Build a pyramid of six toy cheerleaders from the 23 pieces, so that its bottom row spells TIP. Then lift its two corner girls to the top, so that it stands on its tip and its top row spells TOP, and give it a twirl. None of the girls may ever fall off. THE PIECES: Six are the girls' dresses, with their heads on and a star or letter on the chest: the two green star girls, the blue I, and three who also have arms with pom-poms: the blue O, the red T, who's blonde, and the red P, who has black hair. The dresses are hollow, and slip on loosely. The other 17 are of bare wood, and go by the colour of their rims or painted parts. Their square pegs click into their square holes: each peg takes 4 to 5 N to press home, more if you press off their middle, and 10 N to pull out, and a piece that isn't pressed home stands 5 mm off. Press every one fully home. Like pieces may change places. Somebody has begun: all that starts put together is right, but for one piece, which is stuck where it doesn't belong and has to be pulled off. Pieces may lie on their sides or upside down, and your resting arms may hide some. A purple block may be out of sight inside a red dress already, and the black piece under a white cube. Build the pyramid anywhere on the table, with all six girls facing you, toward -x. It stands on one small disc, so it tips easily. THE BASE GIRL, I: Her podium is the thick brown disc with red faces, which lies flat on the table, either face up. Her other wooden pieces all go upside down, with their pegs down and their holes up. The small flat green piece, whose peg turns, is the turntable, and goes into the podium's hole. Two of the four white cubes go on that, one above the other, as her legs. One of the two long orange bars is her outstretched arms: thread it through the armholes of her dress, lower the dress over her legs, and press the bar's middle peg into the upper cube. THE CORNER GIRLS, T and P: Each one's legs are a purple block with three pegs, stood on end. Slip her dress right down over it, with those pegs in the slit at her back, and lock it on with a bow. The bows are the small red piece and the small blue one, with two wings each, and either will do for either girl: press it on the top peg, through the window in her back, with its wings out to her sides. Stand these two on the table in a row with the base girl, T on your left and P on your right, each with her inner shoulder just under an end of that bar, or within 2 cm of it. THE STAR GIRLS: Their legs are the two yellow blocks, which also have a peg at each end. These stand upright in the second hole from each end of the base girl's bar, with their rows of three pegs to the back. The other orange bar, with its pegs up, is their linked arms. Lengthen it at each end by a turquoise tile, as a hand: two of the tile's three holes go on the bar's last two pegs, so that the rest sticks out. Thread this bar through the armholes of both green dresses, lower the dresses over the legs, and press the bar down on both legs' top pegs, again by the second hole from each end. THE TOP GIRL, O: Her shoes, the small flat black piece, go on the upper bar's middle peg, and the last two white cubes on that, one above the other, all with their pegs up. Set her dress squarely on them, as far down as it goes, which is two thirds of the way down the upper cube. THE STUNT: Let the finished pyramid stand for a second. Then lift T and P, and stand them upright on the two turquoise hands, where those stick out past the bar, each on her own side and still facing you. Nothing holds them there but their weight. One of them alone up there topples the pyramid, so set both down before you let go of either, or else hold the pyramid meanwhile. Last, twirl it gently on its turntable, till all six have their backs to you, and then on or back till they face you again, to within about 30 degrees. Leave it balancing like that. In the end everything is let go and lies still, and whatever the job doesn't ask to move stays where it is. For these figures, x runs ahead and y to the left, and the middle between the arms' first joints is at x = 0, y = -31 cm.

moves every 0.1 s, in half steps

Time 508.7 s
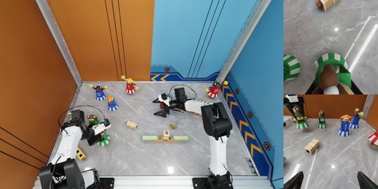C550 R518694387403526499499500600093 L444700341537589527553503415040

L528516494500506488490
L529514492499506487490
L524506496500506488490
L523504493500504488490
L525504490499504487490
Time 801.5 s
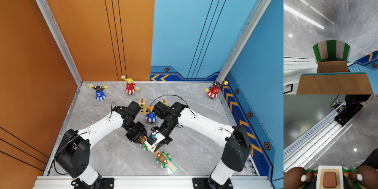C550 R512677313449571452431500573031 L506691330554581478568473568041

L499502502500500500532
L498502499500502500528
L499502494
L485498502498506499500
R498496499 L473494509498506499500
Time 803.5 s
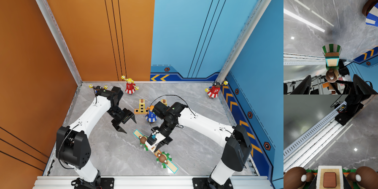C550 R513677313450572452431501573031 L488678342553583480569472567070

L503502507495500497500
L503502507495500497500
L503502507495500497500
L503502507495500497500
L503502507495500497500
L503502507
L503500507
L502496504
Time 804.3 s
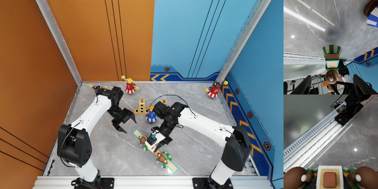C550 R512677313450571452431501573031 L488679343553582479569473567070

L503494502
L503496499
L502496501
hold
hold
hold
L502496501
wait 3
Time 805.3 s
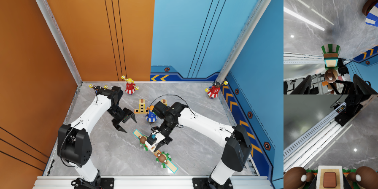C550 R512677313449571452431500573031 L488678343554581479569472567070

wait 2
L501492513514506492500
L501482524530510483500
R503500495497500498490 L500472533543514477500
R508500491493502496490 L498462537552514474500
R522472495490512494490 L497460527551514476500
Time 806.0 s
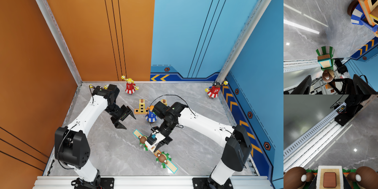C550 R512677313449571451431501573031 L488675348561579489568455558070

R537448498487520494490 L498462522546514480500
R548424500487528494490 L499468521542512482500
R543430496490524496490 L500478514533510485500
R541424495489526498490 L499478513535510487500
R540426500489530498490 L498472515539510487500
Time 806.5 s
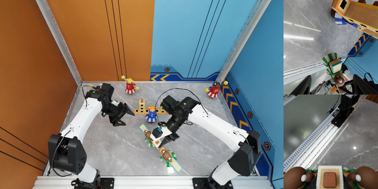C550 R518665315443570457443504582031 L486670351568574500566439545070

R544422509489534498490 L495468516542510486500
R545416512493540500490 L494464517547510485500
R540412511494542501490 L494462517550512485500
R535426508494538501490 L496466517546512487500
R532426513494540501490 L495464518551512487500
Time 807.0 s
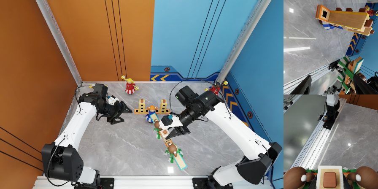C550 R525649319432568471464503593031 L484665354573567512562427527070

R529428521495546504490 L495464518555514488500
R521446518496538502490 L498470515547512490500
R522444521497542501490 L496466517554512489500
R519442529499548502490 L495466518559512490500
R522438540500556500490 L491466518566512490500
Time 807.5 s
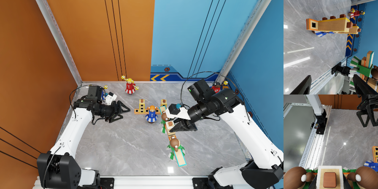C550 R528636322425565487488506599031 L482662356578558524559419505070

R526438545503562499490 L492462521570514490500
R521442553507564500490 L493464522574516492500
R517448563509566501490 L494468520575516493500
R513450570511568502490 L495472518576514496500
R510448577514570504490 L495472516578514497500
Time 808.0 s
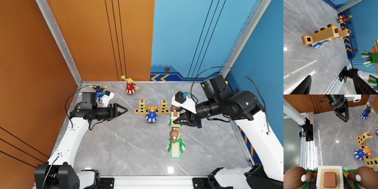C550 R532627328425565512522507597031 L479661358582544536554420475070

R506448580516570505490 L495472516581514499500
R504448583519572507490 L495474516582512502500
R502446587521572508490 L495478511582512502500
R501444591524574511490 L496480510582512505500
R500444597526576512490 L497482505584512506500
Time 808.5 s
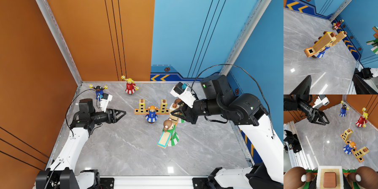C550 R531623335433566534550506587031 L478663359584531544552432448070

R498446603525578513490 L498484503586510507500
R494452610525578513490 L498488499585510509500
R492454613526580514490 L499490497586508510500
R489458614527580513490 L499494494587508513500
R491458615529580514490 L499500490587508513500
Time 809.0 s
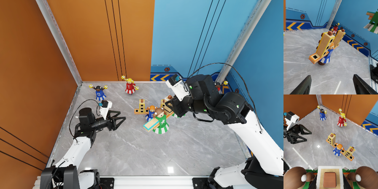C550 R528622347450565557576503564031 L477668358586517549551457425070

R491458615531578515490 L500506488586506514500
R493460612531578515490 L502508485586506514500
R494466610532576513490 L504508479583504515500
R495470608530576512490 L504508472579502514500
R495476608531576510490 L503502476554502508500
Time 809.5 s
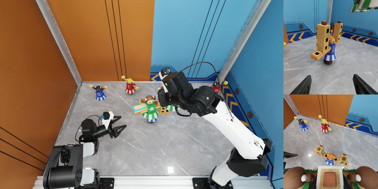C550 R522625362473563573594500535031 L477680356587507549550486414070

R498478603531572508490 L502494485532500506500
R508478576527558506490 L500480493522500502500
R512478562526548504490 L500482493518498502500
R514474552527542503490 L500484493515498502500
R510470551528538504490 L500486493513498501500
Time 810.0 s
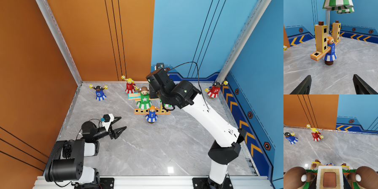C550 R518628376492559581600501509031 L477681355587504549549494413070

R507476549527534503490 L500488493512498500500
R509480541523530501490 L500488493512498500500
R510480533522526500490 L500488493512498500500
R512480526522522500490 L500490493509498501500
R514482523520520498490 L500490493509498501500
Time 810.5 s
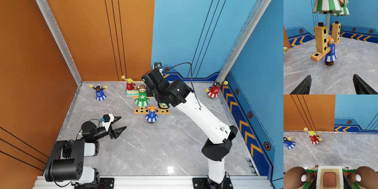C550 R516630379496558582600501504031 L477680355587504549549495413070

R512486522520518498490 L500490493509498501500
R509490523518516497490 L500490493509498501500
R509486523520516498490 L500490493509498501500
R512472522523516501490 L500490493509498501500
R512466522522516502490 L500490493509498501500
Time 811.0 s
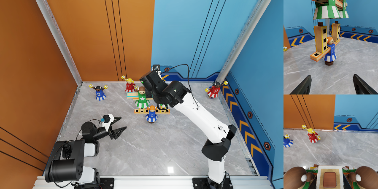C550 R516633380498559581600499503031 L477681354587504549549495413070

R513462520522516502490 L500490496509498501500
R514460519524516503490 L500492500506498502500
R514460519524516503490 L499494502
R514460519524516503490 L499496502
R514460519522516502490
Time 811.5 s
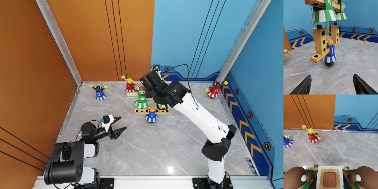C550 R516634380498559581600499503031 L477679354587502549549498413070

R514460519522516502490
R515462517522516502490
R515462517522516502490
R515462517522516502490
R516464515521514501490
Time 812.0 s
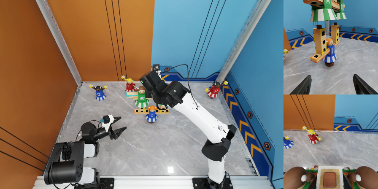C550 R515633380498558582600499503031 L477679354587502549549498413070

R516466515521514501490
R517468514519514500490
R519466512518514502490
R520462510518512502490
R520462510516512501490
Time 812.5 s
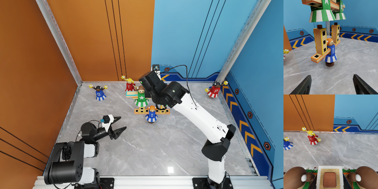C550 R515633381499557582600499502031 L477679354587502550550498413070

R520464510516512501490
R520464510516512501490
R520464510516512501490
R520464510516512501490
R520464510516512501490
R518466509516512501490
R516470505513510501490
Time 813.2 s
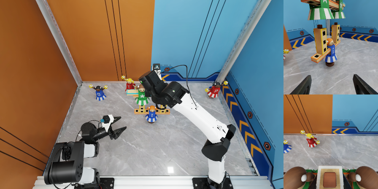C550 R516632382501554584600499499031 L477679354587502550550498413070

R512476503509506501490
R510480499506504502490
R508482498506504502490
R508484498506504502490
R507482500506504502490
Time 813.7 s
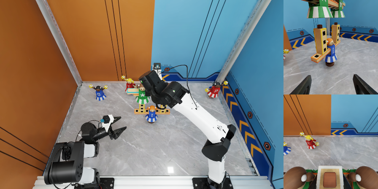C550 R517631382502552585600499498031 L477679354587502550550498413071

R506484499
R506486499
R506486499
R506486499
R506488499
R506488499
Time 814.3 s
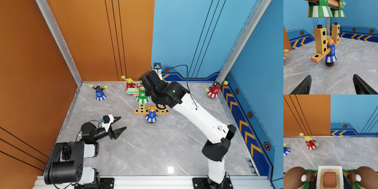C550 R517630382503552586600499497031 L477679354587502550550498413071

R506488499
R506490499
R504490498
R503492499
R503492499
R503494499
R503494499
R503494499
R503494499
R503494499
R503494499
R503496499
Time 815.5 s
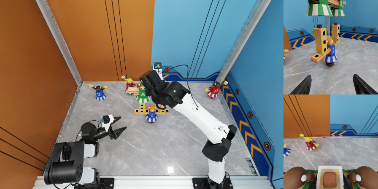C550 R517629382503551586600499497031 L477679354587502550550498413071

R503496499
R501496498
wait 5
R499500502501500503490
R496502502502500504490
R495510504
R496520502
R495526504
R493530503
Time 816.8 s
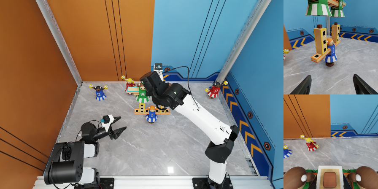C550 R517630382503549587600501496031 L477679354587502550550498413071

R493528503
R494528501
R496524502
R496524502
R496524502
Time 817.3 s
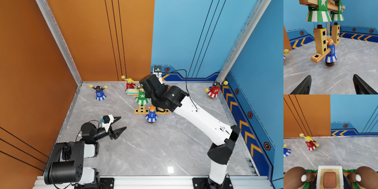C550 R517634382503549587600501496031 L477679354587502550550498413071

R496526502
R496528502500498500490
R496528502
R496530502
R495528504
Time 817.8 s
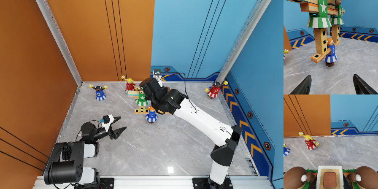C550 R517638382502549587600502496031 L477679354587502550550498413071

R495522504
R496522502
R496524502
R497526501
R500528500496498495490
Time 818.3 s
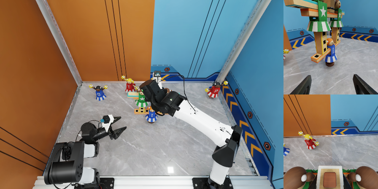C550 R517640382502549587600502496031 L477679354587502550550498413071

R501528498496498495490
R501524498496498495490
R501520498
R500514500
R500514500
R500514500
R498514499
R500514500
R500514500
R498514499
R500514500
R500514500
R500514500
R500514500
R498514499
